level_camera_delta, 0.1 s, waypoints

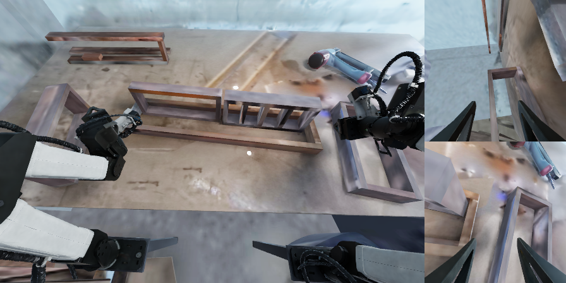R 458 436 318, 19 75 64, 96 -29 6, 66. L -401 430 350, -62 10 78, 1 99 -12, 67. Camera 570, -1 87 50, 100 1 0

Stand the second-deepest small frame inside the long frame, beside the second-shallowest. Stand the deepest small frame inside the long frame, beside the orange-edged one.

R529506493486521522502 L457485493511472501501
